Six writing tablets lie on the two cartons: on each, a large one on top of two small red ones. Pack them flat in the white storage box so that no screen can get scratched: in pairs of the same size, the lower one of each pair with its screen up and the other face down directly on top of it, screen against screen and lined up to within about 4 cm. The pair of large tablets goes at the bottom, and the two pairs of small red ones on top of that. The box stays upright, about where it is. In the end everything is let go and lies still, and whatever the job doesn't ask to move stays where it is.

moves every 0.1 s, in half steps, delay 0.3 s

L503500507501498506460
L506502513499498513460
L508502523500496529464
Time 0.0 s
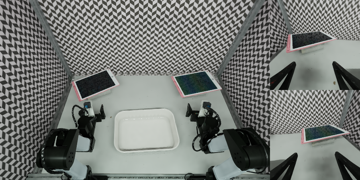C551 R587688374505511599600504495092 L437692377497517598600497503092

L508494532503494540485
L505488537504492549491
L504486538504490553500
L501484537503488556500
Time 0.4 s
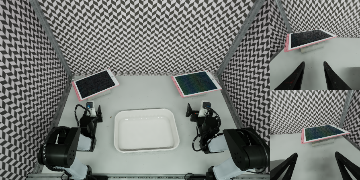C551 R587688374505511599600504495092 L438694378496520598600504503043

L501484537501488556500
L500486535500488555500
L499490533498488555500
L501494532497486556500
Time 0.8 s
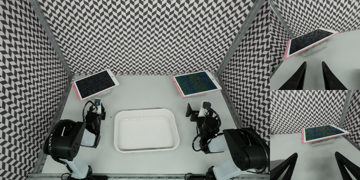C551 R587688374505511599600504495092 L441695383490519598596528505038

L501494532496486554500
L502492534494488555500
L499492533494488555500
L500494530492488552500
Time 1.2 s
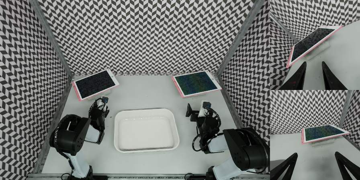C551 R587688374505511599600504495092 L442695388482518597585552507038

L501498528491488548500
L501498522494490540500
L500498520493490534500
L501502517493492529500
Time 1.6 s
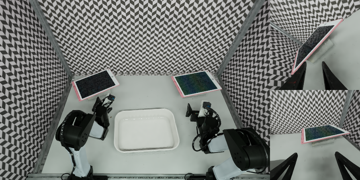C551 R587688374505511599600504495092 L443696393474516595569572507038

L503498521494492527500
L504500520494494527500
L503502516494494520500
L500502511495496513500
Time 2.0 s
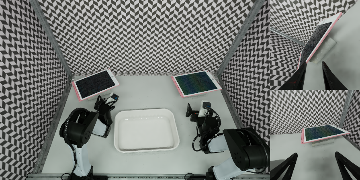C551 R587688374505511599600504495092 L444696395468514594557582507038

L499498507499496507500
L500500504
L501500506
L502500505
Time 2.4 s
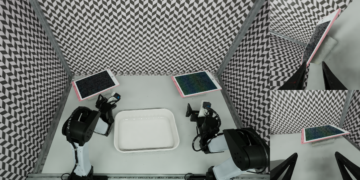C551 R587688374505511599600504495092 L444696397465514593549587506038

L502498505
hold
hold
hold
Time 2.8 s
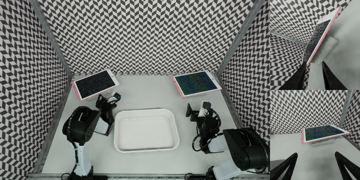C551 R587688374505511599600504495092 L444696397464513592548588506038

hold
L497500508500510515500
L494502516500518530500
L489502525501520541500
L485498531502520545500
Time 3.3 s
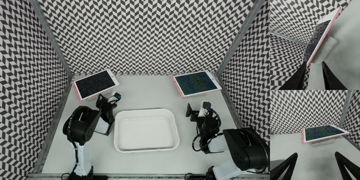C551 R587688374505511599600504495092 L444696398464513592547588506038

L492486526506516534500
L496478526508512532500
L497478523506508528500
L495484522503506527500
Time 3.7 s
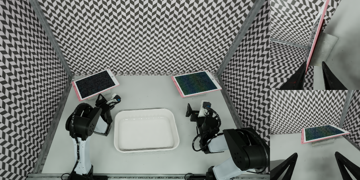C551 R587688374505511599600504495092 L442700401469510594531595500038

L490490517500504524500
L489494516498502525500
L489494516497502528500
L488496516497500532500
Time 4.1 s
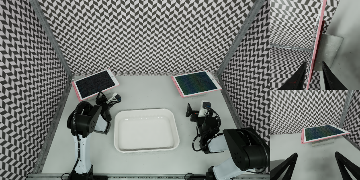C551 R587688374505511599600504495092 L442698404471504596518598501038

L490496511497500523500
L492498506498502516500
L495496502499502507500
L496496502
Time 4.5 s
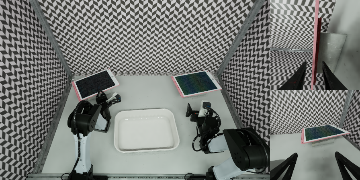C551 R587688374505511599600504495092 L440698407470502595505600499038

L496496502
L496496502
L496496502
L498496501
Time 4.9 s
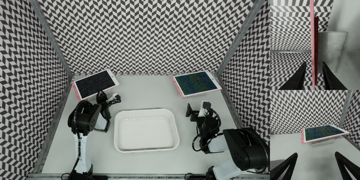C551 R587688374505511599600504495092 L440698407470502595500600498038

L500496500
hold
hold
hold
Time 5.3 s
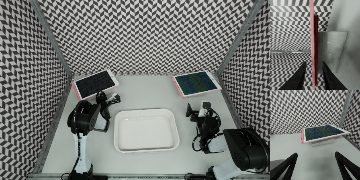C551 R587688374505511599600504495092 L440698407471502596500600498038

R503500503501500502460 L499496498502500499462
R507500506500500504460 L499496498502500499462
R510502509500498509464 L499496498502500499482
R512502512502498514486 L499502498500500500495
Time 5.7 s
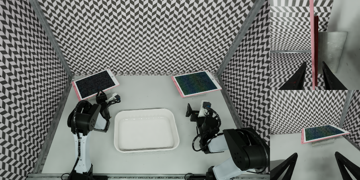C551 R587688374505511599600504495083 L440698407471502596500600498028

R509502516502496519492 L499500498500500500495
R505498517503496521500 L499500498500500500495
R504486520508494523500 L499494498
R505484522508494523500 L501486497
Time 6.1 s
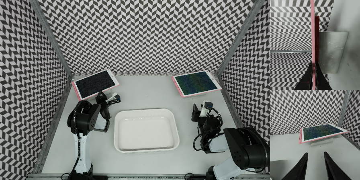C551 R589690374506513599600507494039 L440697407471501596499600498006

R505486522508494523500 L505466491
R504484520508494523500 L509448485
R504482520508494523500 L518428472
R506484519508496523500 L527412466
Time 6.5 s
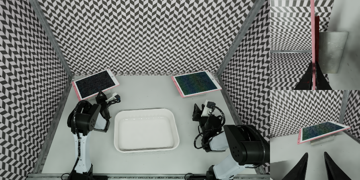C551 R591691376504514599599516494039 L440697407471502596499600498006

R506484519508496523500 L536404458507500497494
R504488520508494523500 L542406453507502497494
R506486519508494523500 L542418446504504494494
R507484521508494523500 L540428443499504492494
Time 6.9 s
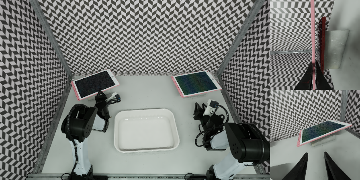C551 R593691377501513599596526495039 L441690403472505596499600494006

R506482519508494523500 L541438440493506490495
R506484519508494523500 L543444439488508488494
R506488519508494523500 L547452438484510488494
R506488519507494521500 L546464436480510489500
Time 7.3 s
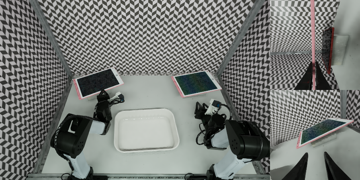C551 R595692379499513599593536496039 L449679395477507597500600493006

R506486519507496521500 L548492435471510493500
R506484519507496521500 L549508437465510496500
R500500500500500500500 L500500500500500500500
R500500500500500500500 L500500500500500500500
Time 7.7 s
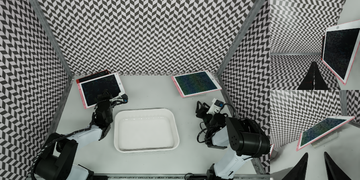C551 R597693381497513599589545497039 L457666385485509598507599492000

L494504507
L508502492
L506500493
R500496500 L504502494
